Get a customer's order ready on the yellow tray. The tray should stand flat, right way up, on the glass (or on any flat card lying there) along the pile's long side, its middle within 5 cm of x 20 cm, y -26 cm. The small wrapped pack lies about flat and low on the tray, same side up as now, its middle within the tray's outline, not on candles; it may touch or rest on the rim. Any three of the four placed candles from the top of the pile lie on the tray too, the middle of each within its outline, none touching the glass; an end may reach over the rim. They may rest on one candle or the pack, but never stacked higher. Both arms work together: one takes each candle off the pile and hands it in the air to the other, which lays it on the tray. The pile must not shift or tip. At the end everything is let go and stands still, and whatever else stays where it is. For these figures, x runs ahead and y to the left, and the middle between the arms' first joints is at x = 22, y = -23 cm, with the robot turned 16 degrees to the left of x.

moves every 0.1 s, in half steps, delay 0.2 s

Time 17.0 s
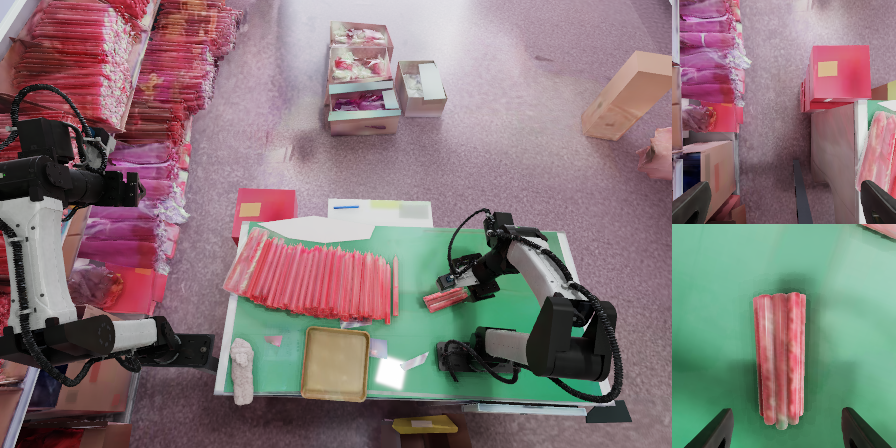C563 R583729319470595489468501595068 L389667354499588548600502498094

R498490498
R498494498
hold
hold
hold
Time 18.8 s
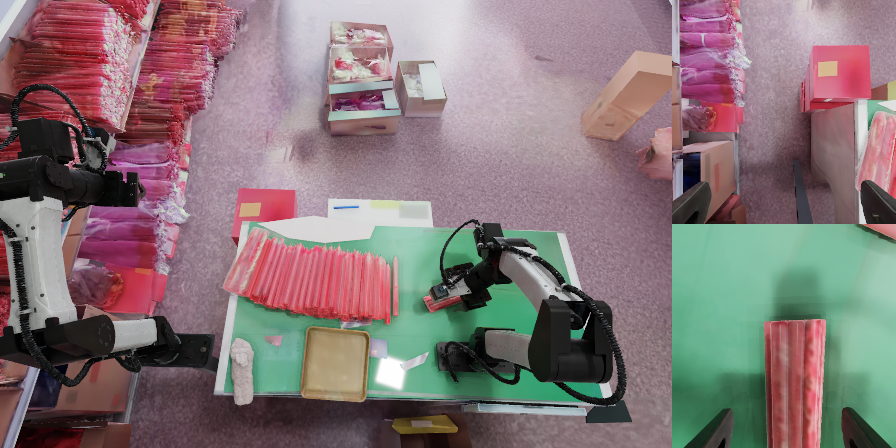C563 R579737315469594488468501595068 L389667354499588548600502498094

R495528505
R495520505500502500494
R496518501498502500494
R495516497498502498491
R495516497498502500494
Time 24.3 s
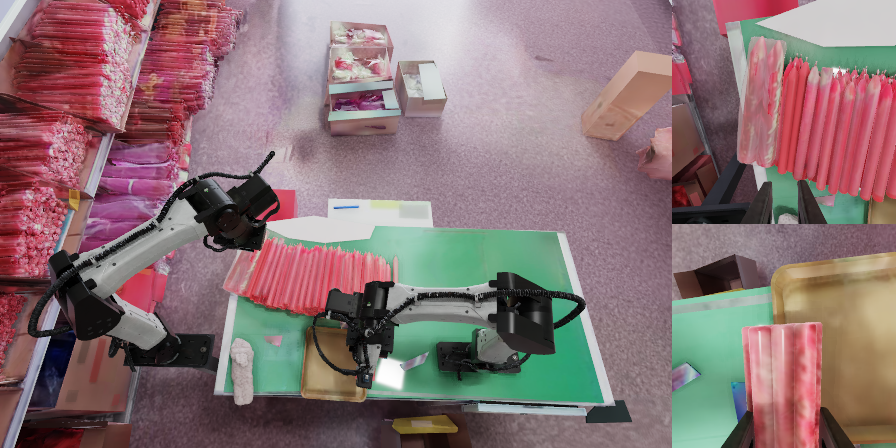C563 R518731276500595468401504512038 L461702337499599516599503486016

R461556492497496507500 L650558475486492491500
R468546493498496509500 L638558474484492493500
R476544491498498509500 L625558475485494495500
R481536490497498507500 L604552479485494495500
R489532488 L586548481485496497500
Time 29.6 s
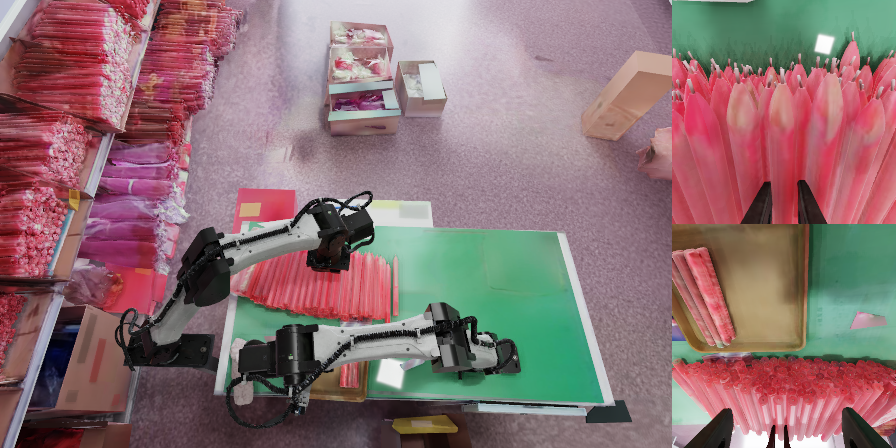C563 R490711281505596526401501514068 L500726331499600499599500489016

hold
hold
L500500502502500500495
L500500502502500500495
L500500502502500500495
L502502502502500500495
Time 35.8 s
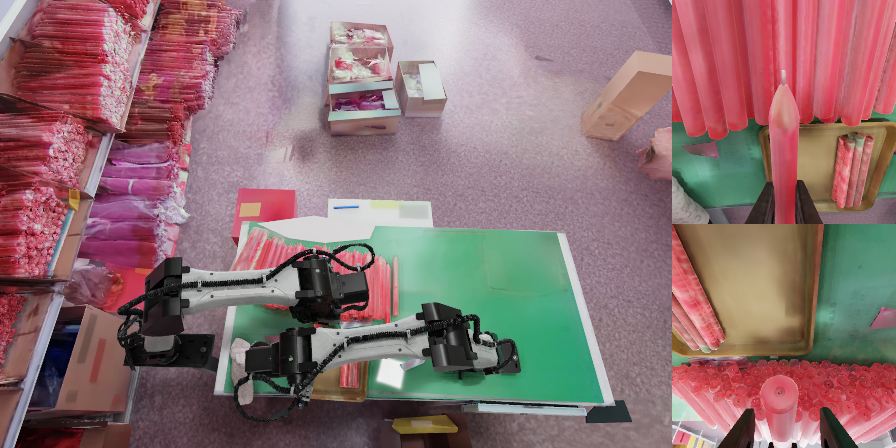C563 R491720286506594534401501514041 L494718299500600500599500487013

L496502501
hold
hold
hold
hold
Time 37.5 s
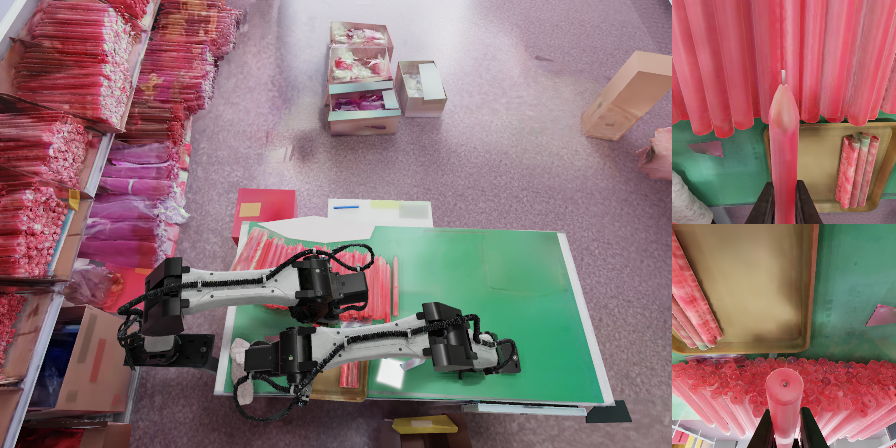C563 R491719286505594534401501513013 L493718299498600500599502487013

R506504499500500498495 L504502499
R506504499500500498495
R503504497500500498504 L502502500498500498514
R503504497
L502502500498500498496
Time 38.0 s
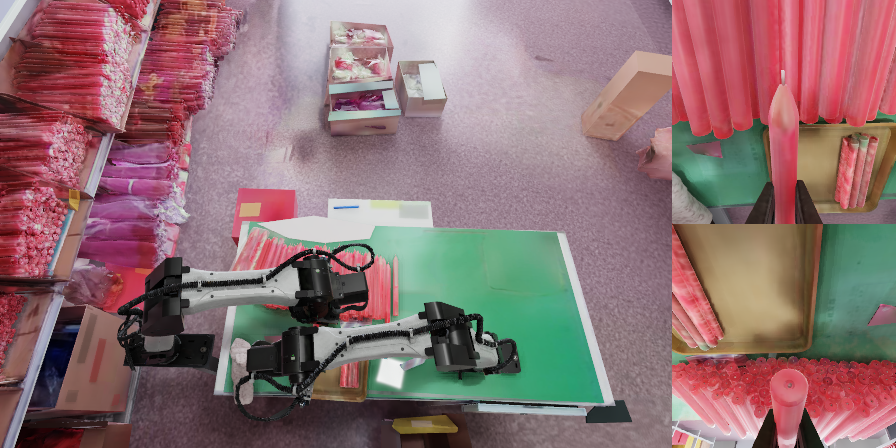C563 R492720286505594534401501513013 L493718299498600500599502487018

L502502500498500498495
L502502500498500498495
hold
hold
hold
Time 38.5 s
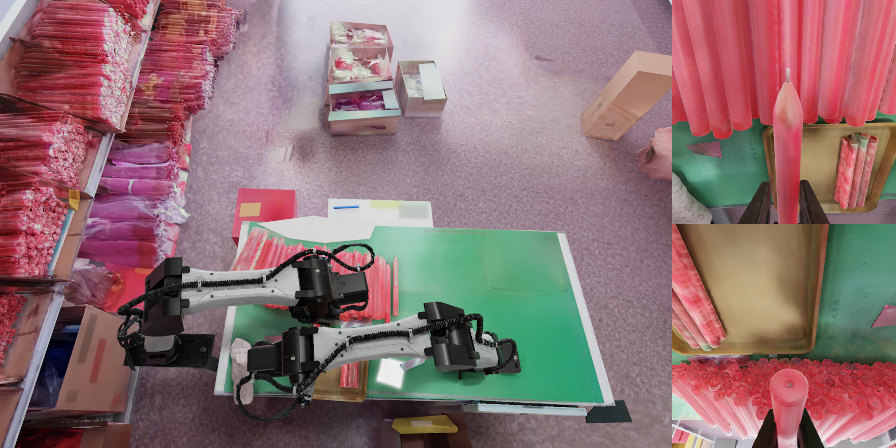C563 R492720286506594534401501513013 L493718299498600500599502487017

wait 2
L500484502
L501468506
R505500485 L500456520502500498500
R510500469 L500444537
R519502438 L491462572502500500500
R532502411 L483482600502500500500
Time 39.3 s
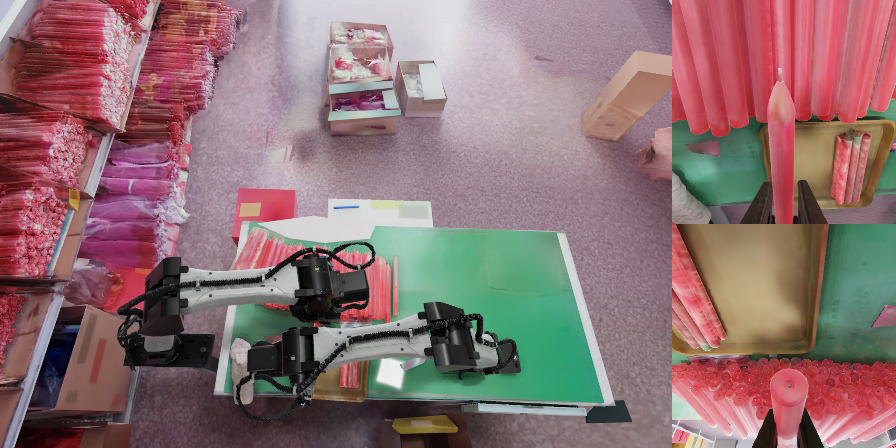C563 R492720284505594534401501513013 L495714302502600500599498487017

R543510388 L477504620
R549514379 L479514629502504502500
R542542411492506502500 L489528609504508499500
R533572444486506503500 L499538590503510497500
R516584478485506505500 L507536562505510495500
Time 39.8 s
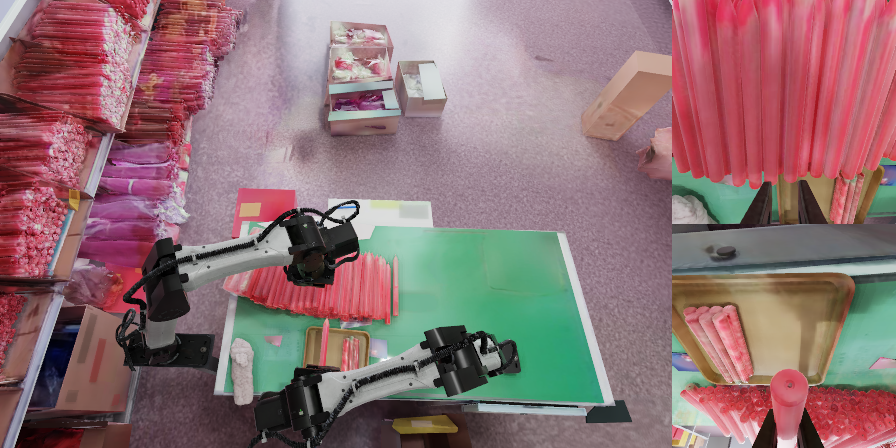C563 R499723264505593536400502507013 L489715323501600500600499491017

R490580492482504512500 L510538545503508497500
R476556491483504516500 L507532525502506500500
R472542492487502515500 L508524517
R474532493490502512500 L505518511
R483532496492500508500 L504514509
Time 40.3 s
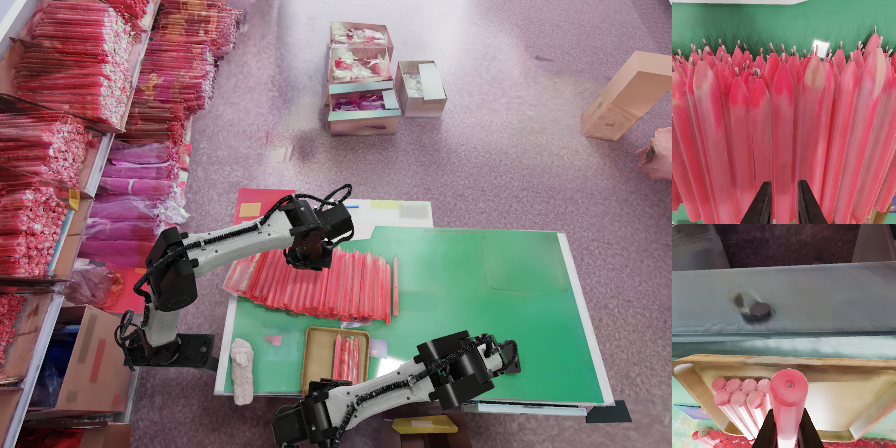C563 R503737262507595531401504509013 L490719331504600502599497487017

R489526498493500504500 L502514510
R492522500494500501500 L502514510
R492518500 L502512508
R494518499 L501506506
R494518499 L501500504
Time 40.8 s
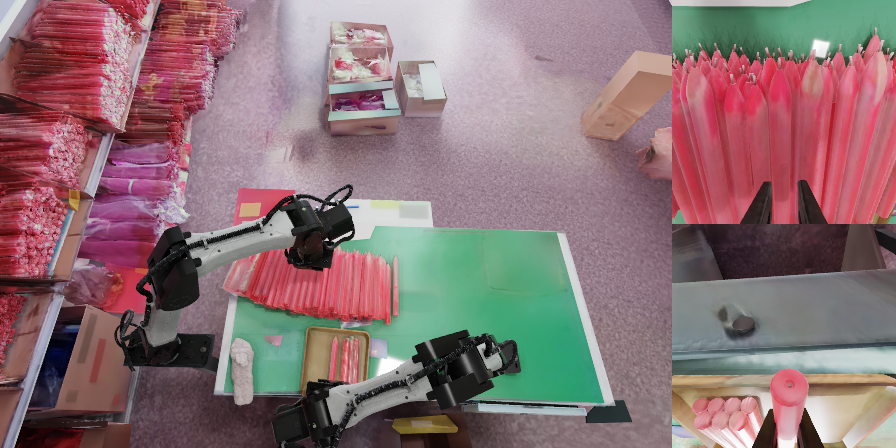C563 R501739261504596529400501509013 L490721331503600501599497487017

R494516499
R496516501
R500514502
R504514501
R506512501
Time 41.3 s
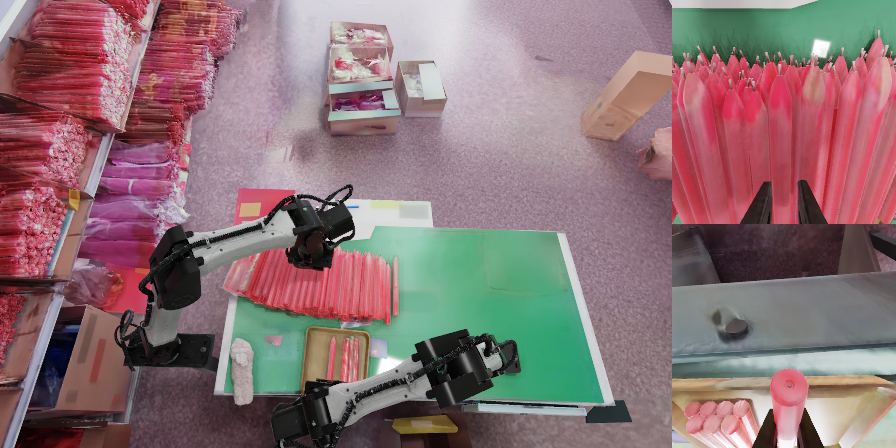C563 R500740261502596527400500509013 L490721332503600502599497487017

R504508501
R502504500
R502504500
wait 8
R502502502500500500514
R502502502500500500511
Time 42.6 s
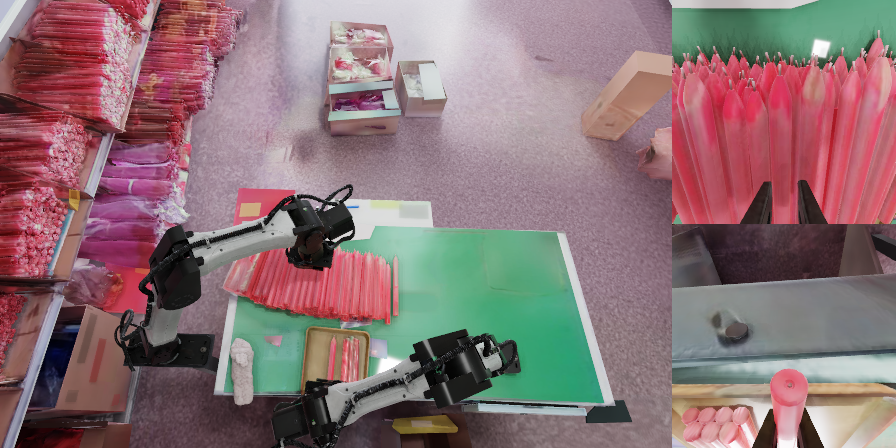C563 R500741261503596527400501509014 L490721332503600502599497487017

R500500500500500500506
R498494498
R498494500
R498494500
R498480500 L502508498498502502500
R498466500 L503516493
R498448500 L503522493497502505500
R498428500 L501528494497502507500
R495412503 L501530494495502507500
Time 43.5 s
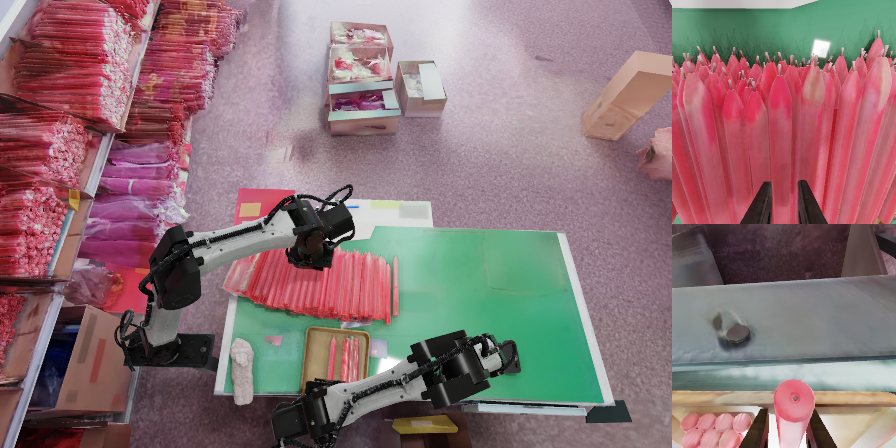C563 R501741262505596528400503509023 L490721332503600501599498487017

R492404508 L501528494495502507500
R486398530499502504515 L501524494497502507500
R478390550499502506515 L501520494
R471382572497504507525 L501514494
R469376583499502506517 L503512493
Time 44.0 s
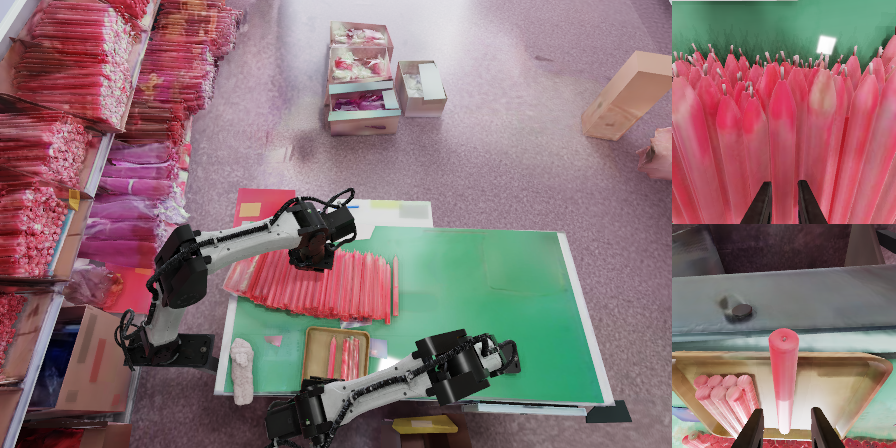C563 R498732264506596527401503511037 L490725331500600500599500487017

R476382577499500504519 L503512493
R483394565500498502511 L501512494
R498422548502496498511 L501512496
R503444534503494493505 L501510496
R511468520502494491500 L499508496
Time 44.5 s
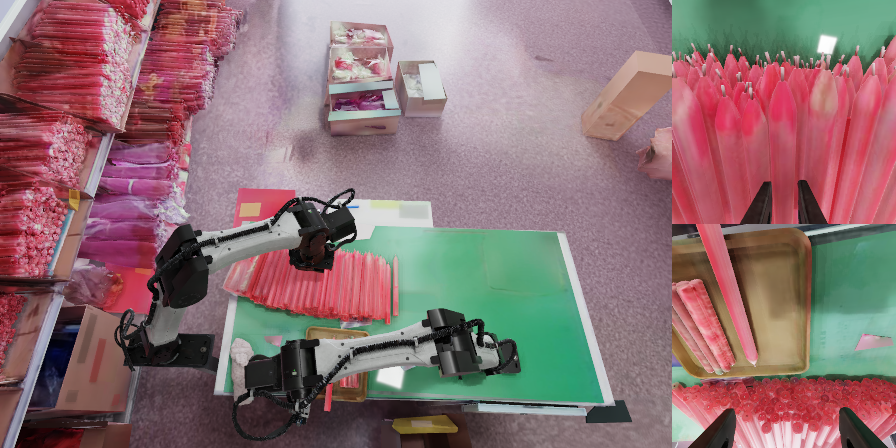C563 R490715278502597525401498515067 L490725331500600500599500487017

R511480512503496493500 L500508498
R510486508503498495500 L502508498
R506486507 L499508496
R504486507 L500508498
R504486507 L500508498
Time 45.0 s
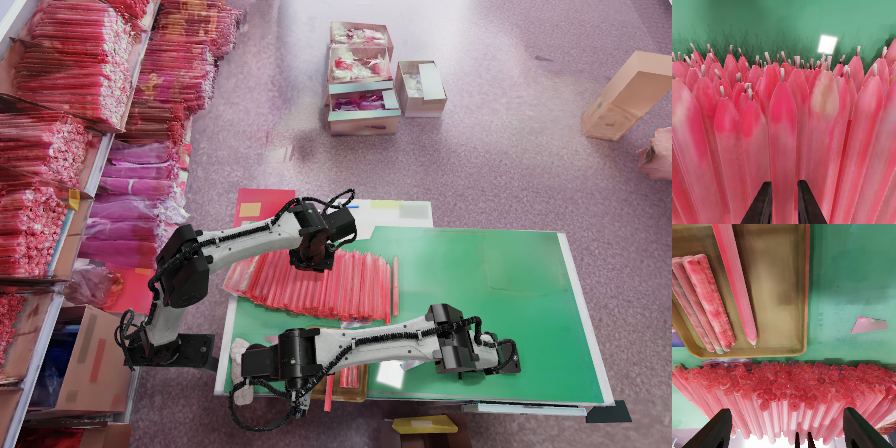C563 R491713280504597525401500514070 L490725331499600500599500487016

R501488506 L500506498
R501490506 L500506498
R501494504 L500506498
R501496504 L500506498
L500506498
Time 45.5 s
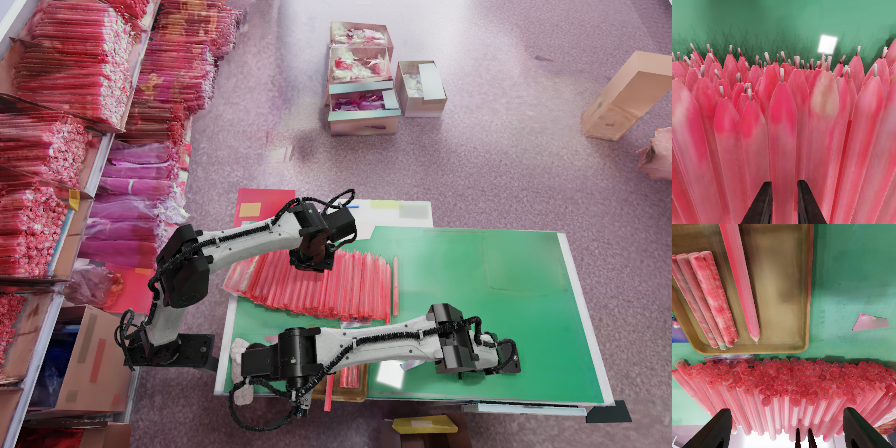C563 R491711280505597525401501513070 L490725331499600500599501487016

L500506498
L500506498
L500506498
L500506498
L500506498
L500506498498500500495
L500506498498500500495
L500504498498500500495
L500504498498500500495
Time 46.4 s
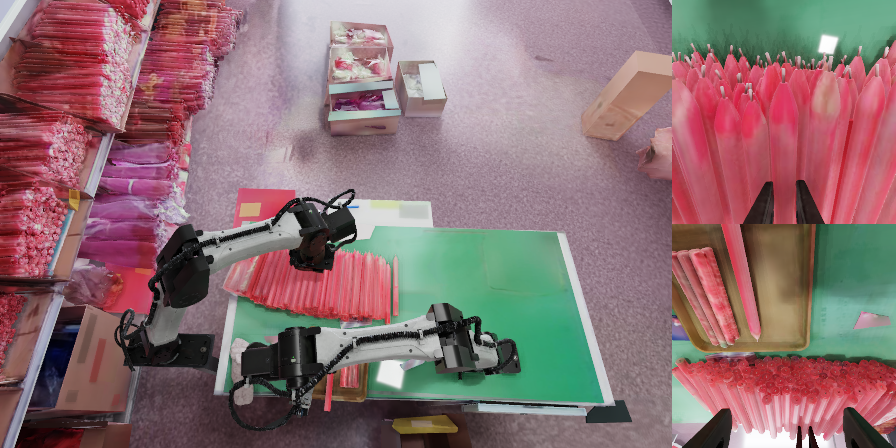C563 R492711280505596526401501513070 L490725331499600500599501487013

L500504498498500500495
L500504498498500500495
L502496500500500498508
L504488499501500496500
L504474501503500493500
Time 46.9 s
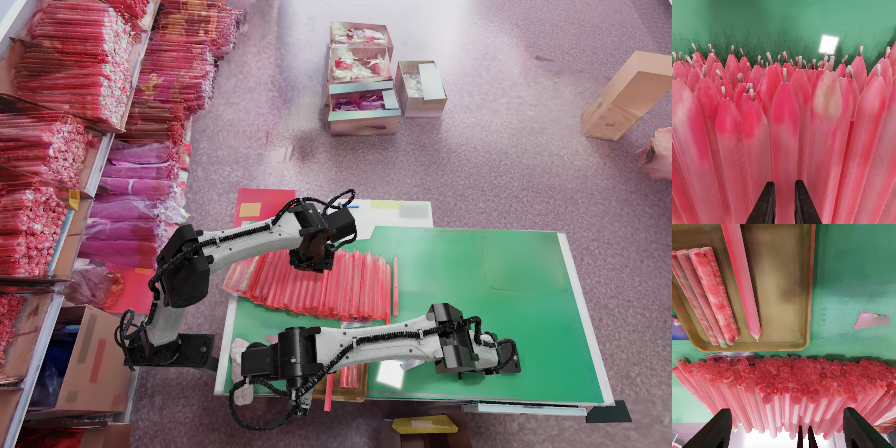C563 R492711280505596526401501513070 L490725331499600500599501486012

L506462501506500489500
L506446501507500484500
L506430501508500482500
L506424501510500479500
L506416501511500477500
L506418501509500477500
L504426501508500482500
L502436500507500484500
L500438500507500484500
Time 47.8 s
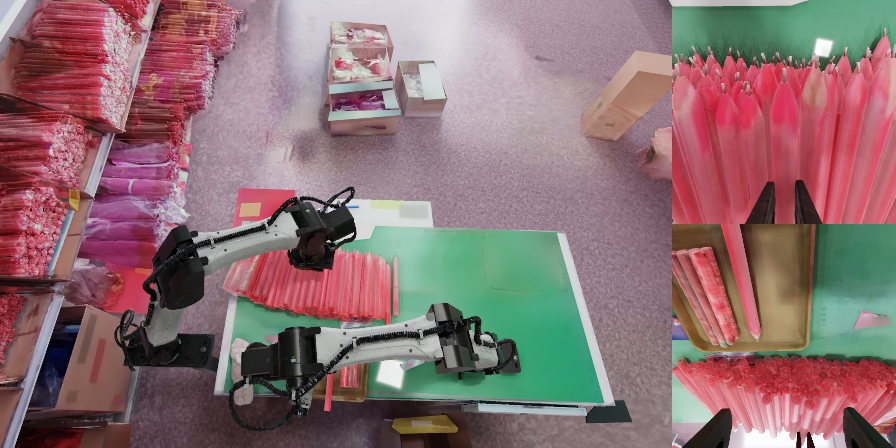C563 R492711280505596526401501513070 L491722331502600502599498486013

L500438500507500484500
L500438500507500484500
L500444500507500486500
L500458500504500491500
L498476500
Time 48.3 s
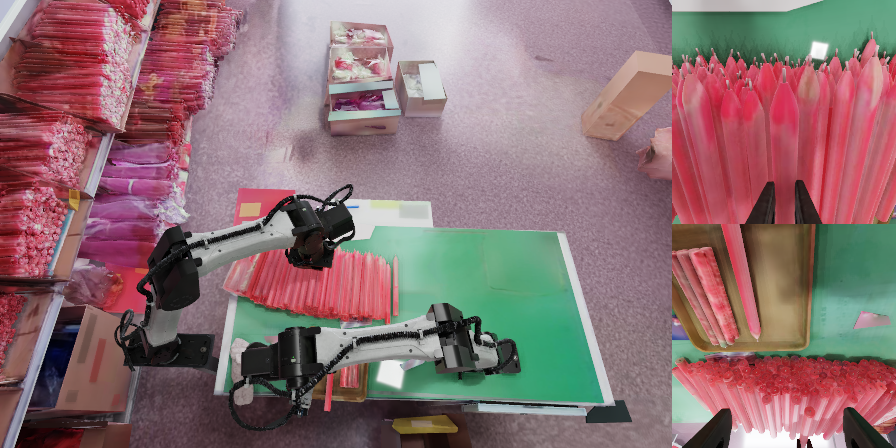C563 R492711280505596526401501513070 L491718332506600504599494486013

L498492500
hold
hold
hold
hold
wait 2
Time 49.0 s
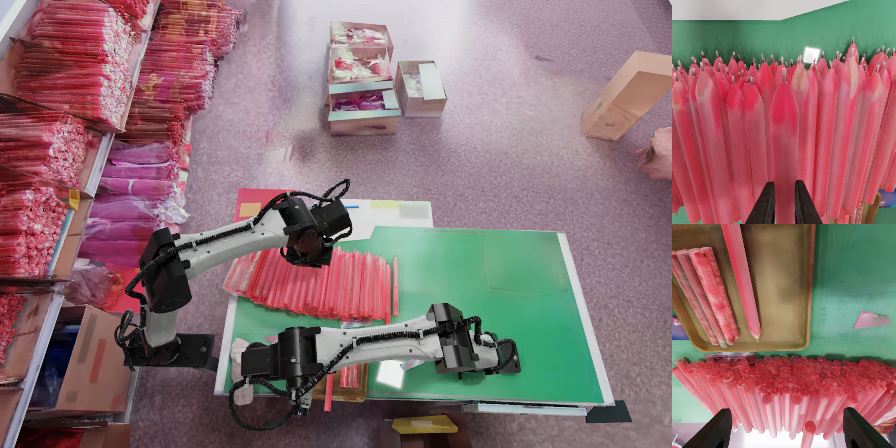C563 R492711280505596526401501513070 L491715332508600505599492486013

hold
hold
hold
hold
hold
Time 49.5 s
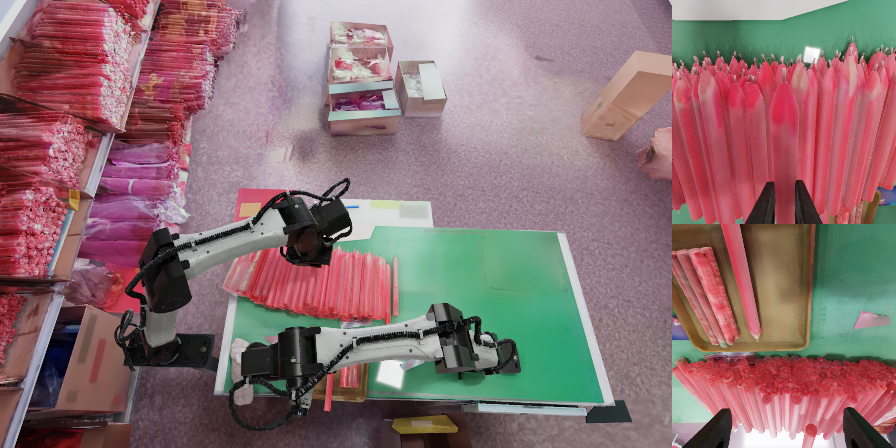C563 R492711280505596526401501513070 L491714331508600505599493485013

L505506485498498502500
L510510469497498505500
L516514441494498511500
L522520415491496516500
L517528390492494518500
L504540376490490521500
L487542384492488518500
L475542397494486518500
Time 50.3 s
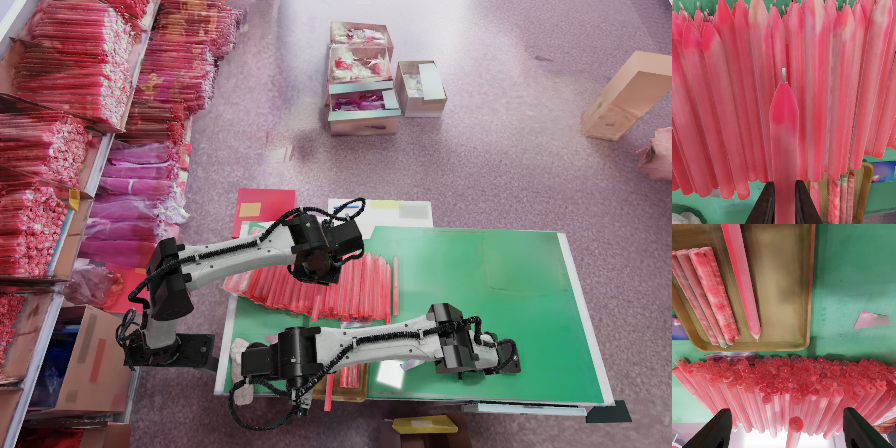C563 R492711280505596526401501513070 L497713312505600502598495481013

R498508502 L470534427495486513500
R499514504 L478516447497486507500
R501526512506500499500 L483506471500488502500
R506538517507500496500 L488500484500490500500
R511546522511498495494 L490502492500492500500
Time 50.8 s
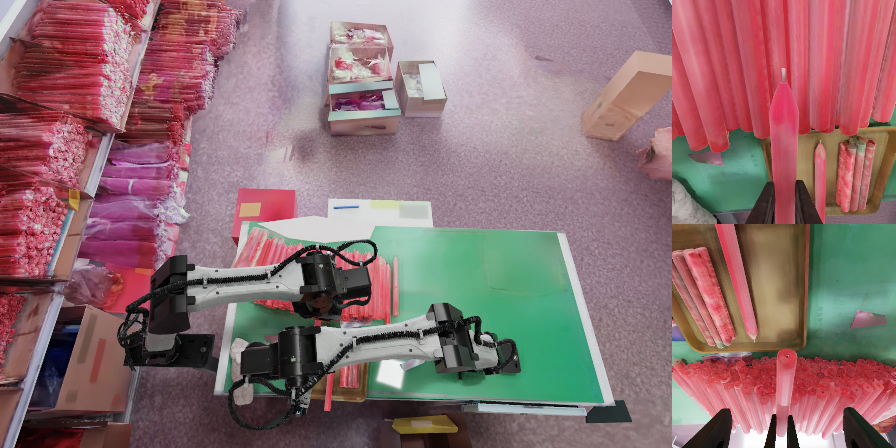C563 R491712281504596527401500514070 L494718300498600500599502483013

R510548527513498495494 L490504494500492500500
R506538525512498497488 L490504494500492500500
R502526520510498500488 L490504494500494500500
R503516514508498500488 L495504495
R506512509506498499488
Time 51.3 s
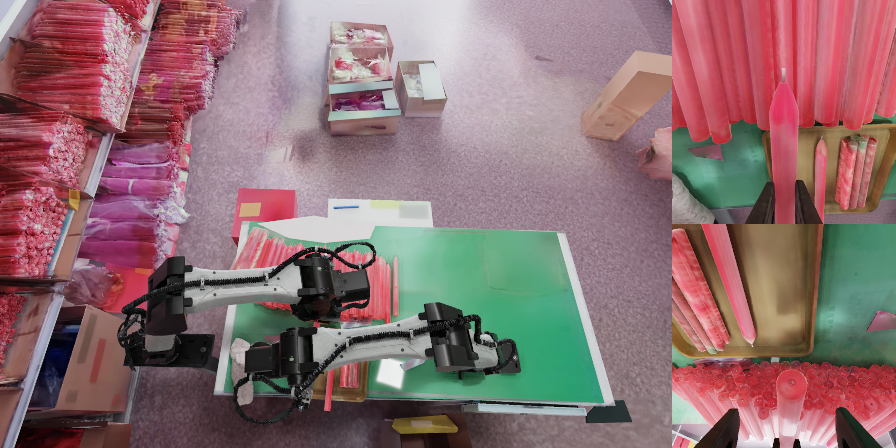C563 R491719285505595532401501514052 L493718300497600500599503486013

R508508507503498497490 L503500497
R511506504503498497495 L504500499
R511506504
R513506503
R509502502
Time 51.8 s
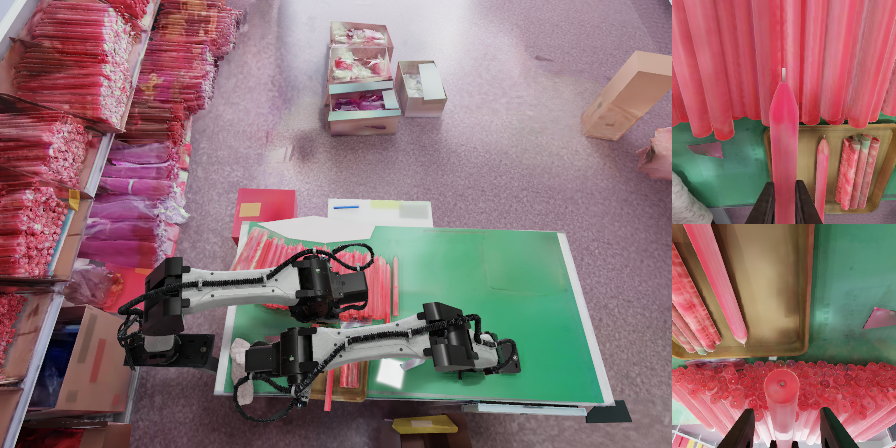C563 R491720286505594533401500514041 L493718299498600500599502487013

R506498501
R502494500
R502494500
R500494498
hold
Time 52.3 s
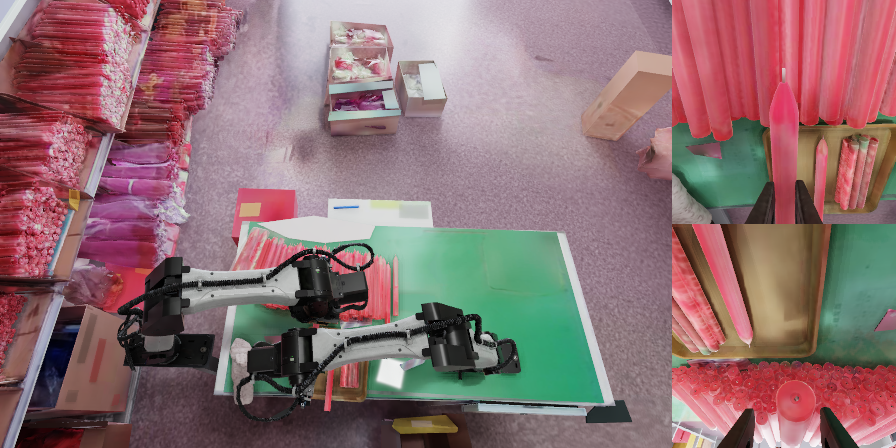C563 R492721286506594534401501513041 L493718299498600500599502487013

hold
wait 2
R498500498500500498494
R496500499500500498494
R496500499500500500488
R496500499500500500488
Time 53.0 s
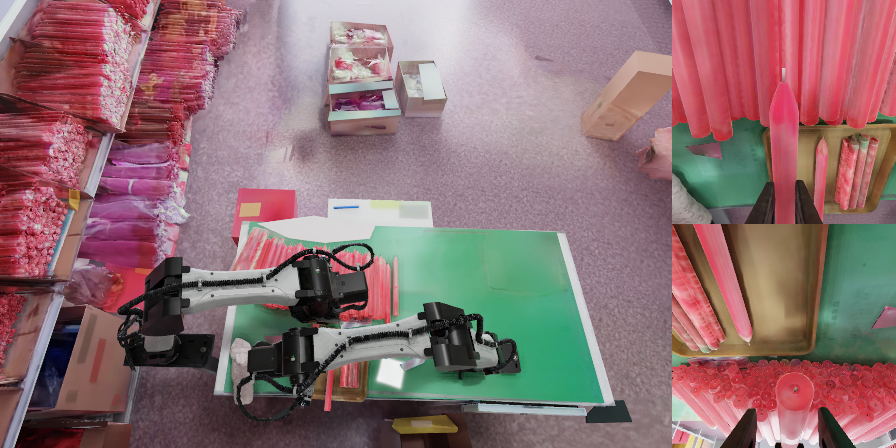C563 R492720286505594534401501513033 L493718299498600500599502487013

R496500499500500498488
R496500499500500498488
R496500499500500498488
R500502500500500498491
R502506500499500496493
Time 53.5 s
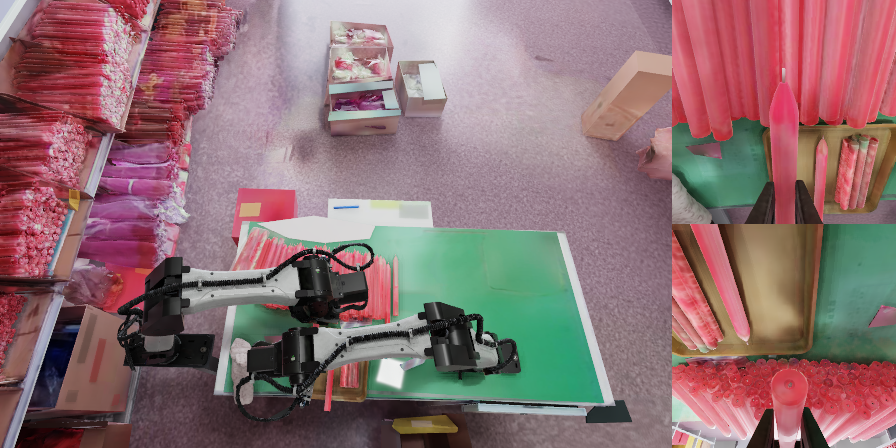C563 R491720286504594534401500513013 L493718299498600500599502487013

R502506500500500498495
R502506500500500498495
R500506500500500498504 L500502500500500500514
R500506500
R500506500 L500502500500500500496
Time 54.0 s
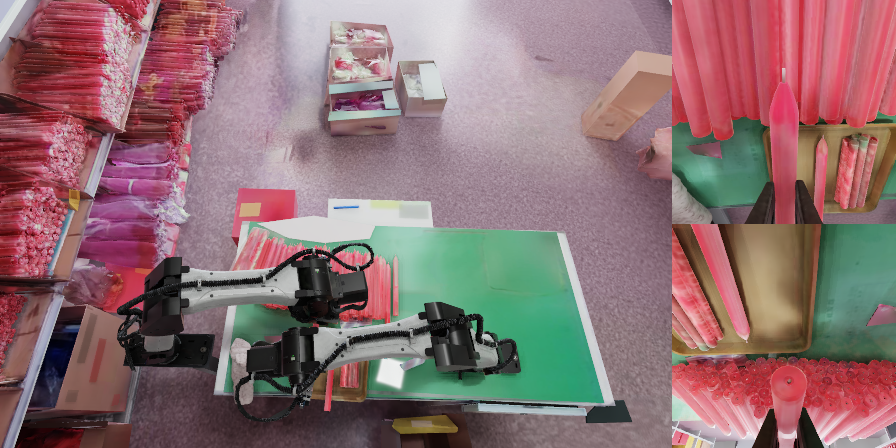C563 R491719286504594534401500513012 L493718299499600500599501487018

R502508500 L502502500500500500495
R502508500 L502502500500500500495
R502508500
R502506500
R502504500
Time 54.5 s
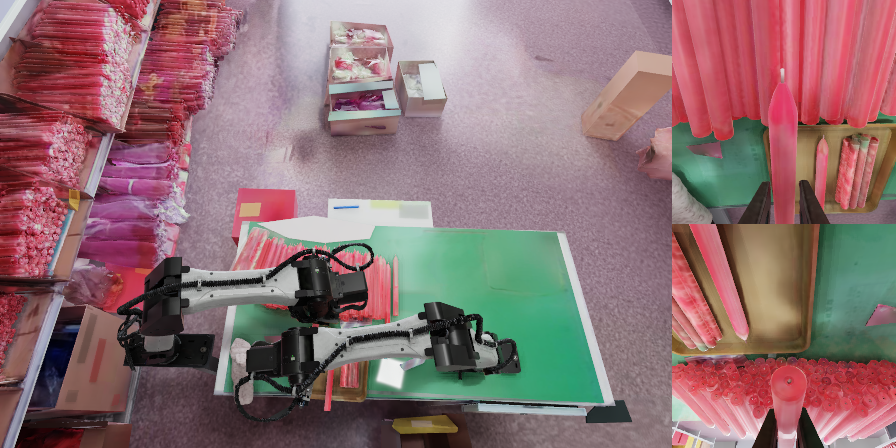C563 R491720286505594534401500513012 L493718299498600500599502487017

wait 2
L501484504
L502466508
R505502485 L493456526502502498500
R505502468 L483450543
R511504438 L455470575502504502500
R515506411 L438480608502504500500
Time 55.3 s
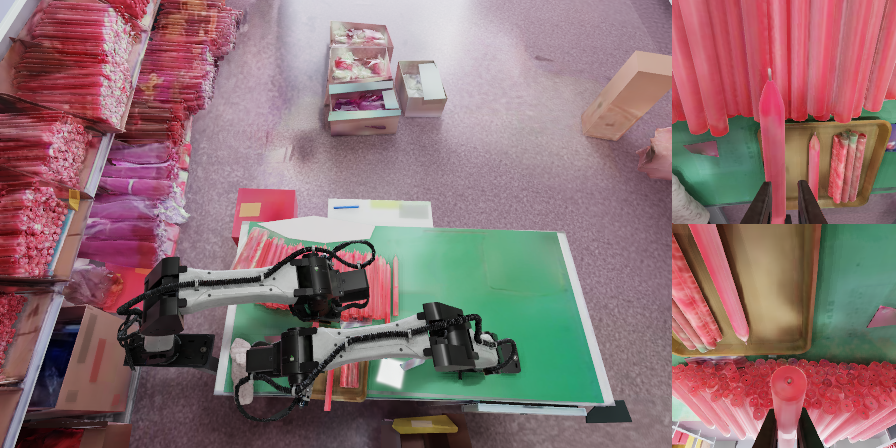C563 R491720286505594534401500513012 L494715300501600500599499486017

R520514385 L424494629504508499500
R522522374498506498500 L421510634504512499500
R518550406492506500500 L444528617503516497500
R512574440486506503500 L464538600505516495500
R507582474482506504500 L486538568505516493500
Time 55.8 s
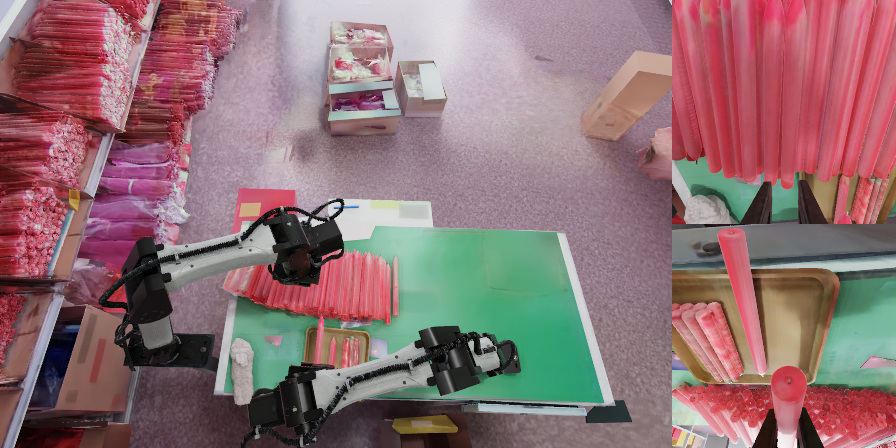C563 R494724265504593536400502507012 L480715324501600500599500488017

R495580489483506508500 L499534551505514493500
R481558490484506512500 L505522532503512495500
R477542491486504513500 L505516521503508497500
R479534490490504510500 L501514514
R486534491491502506500 L498514511
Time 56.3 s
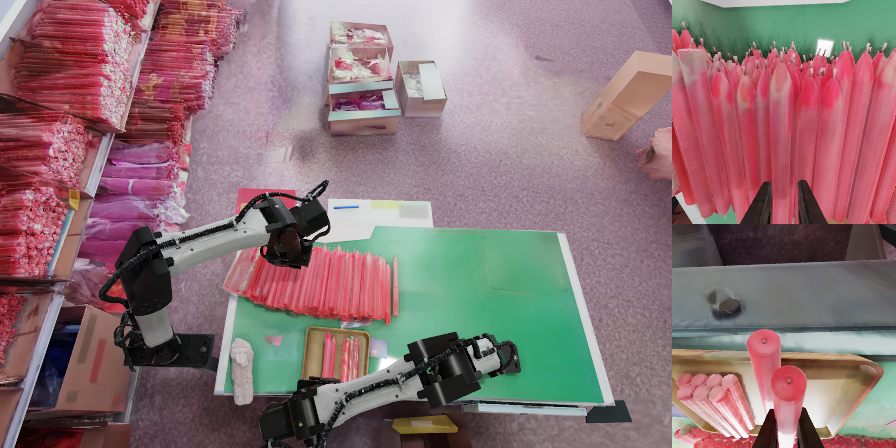C563 R497737263505595530400503508012 L478719333504600503598496482017

R490526492493502504500 L498512511
R495520495495502503500 L498512511
R497514495495502503500 L498512509
R497510497495502503500 L497510507
R497510497495502503500 L497510503
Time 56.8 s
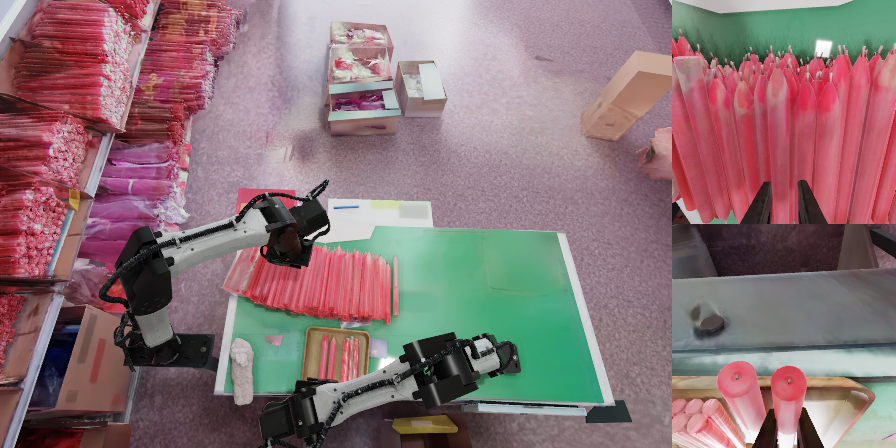C563 R496740262504595529400502508012 L478719333505600503598496481017

R497510497495502503500 L498510500
R497510497495502503500 L498510500
R497510497 L498508500
R497510497
R497510497
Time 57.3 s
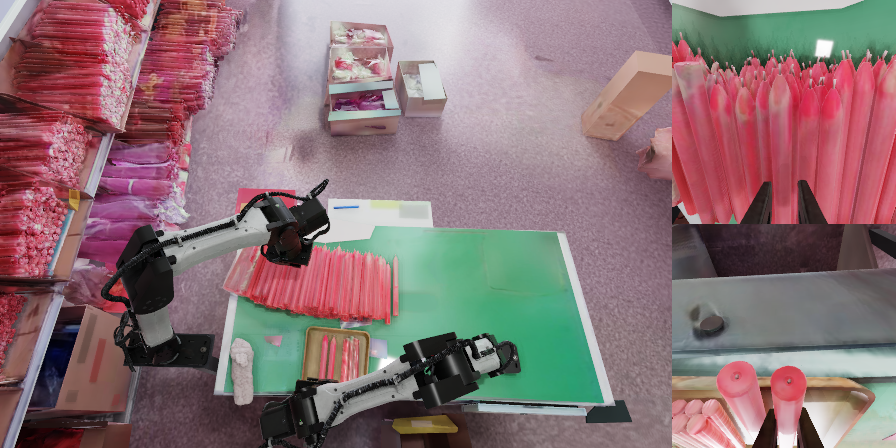C563 R495740262504596529400501508013 L478721334504600503598497481017

R497510497
R497510497
R497510497
R497510497494502501514
R497510497494502501511
R497506497496502501506
R497500497
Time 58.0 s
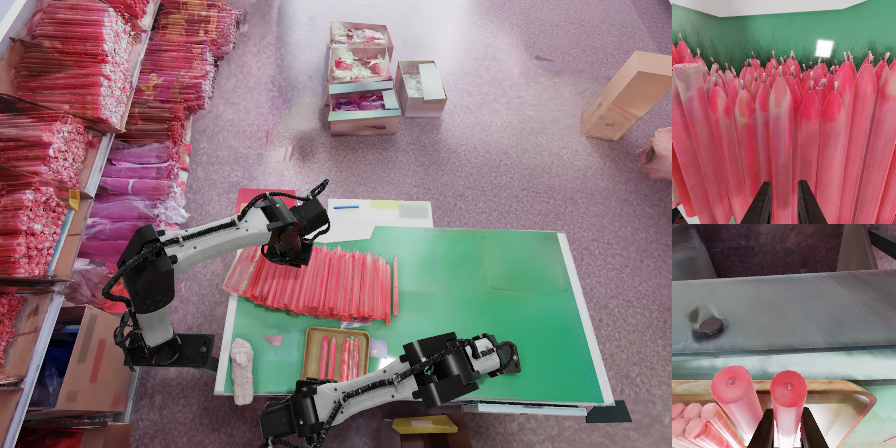C563 R496741262504596528400501509024 L478721334504600503598497481017

hold
hold
R500482498 L500508498498500502500
R500464500 L500516498497500505500
R500444500 L500520498495500505500
R500424500 L500522498495500507500
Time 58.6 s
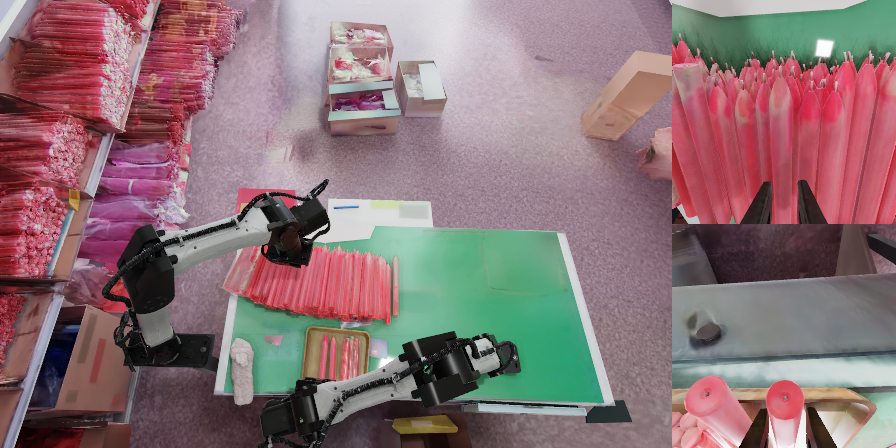C563 R495741262503596527400501509023 L478722334503600502598497481017

R501414512500502500507 L500516498
R504408526500502500507 L500512498497500505500
R500396557500504500523 L500508500
R495380579500504500520 L500508498
R492372586500502502525
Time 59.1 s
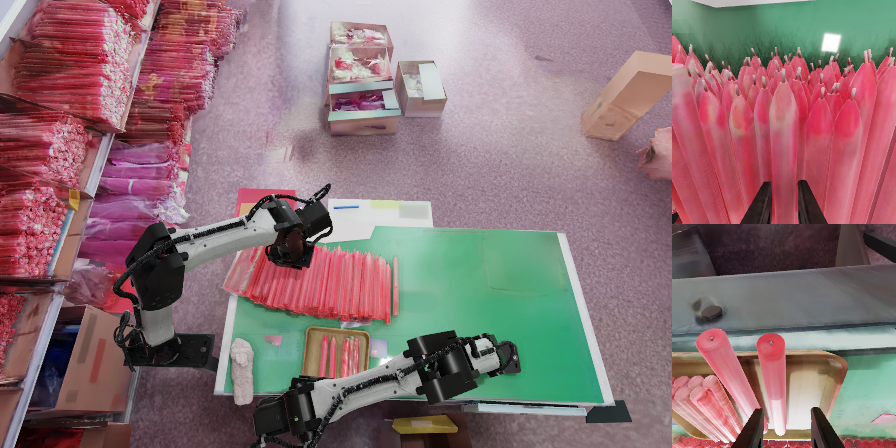C563 R493733265505596527401502511039 L477726334499600500598501481017

R497374580500500502515
R509394559500496500514
R515412542502496500507
R519434522
R517446511
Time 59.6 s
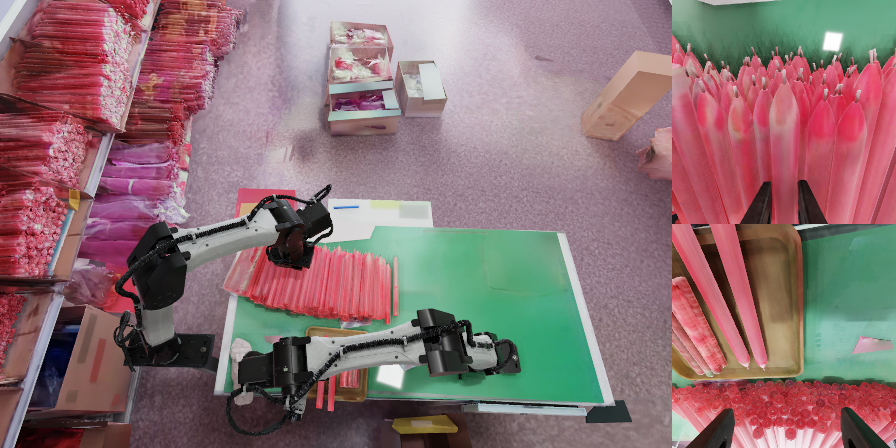C563 R489719280505597525401501515070 L477726334499600500598501481017

R513452505
R511454504
R509456504
R509456504
R507458505501498506500
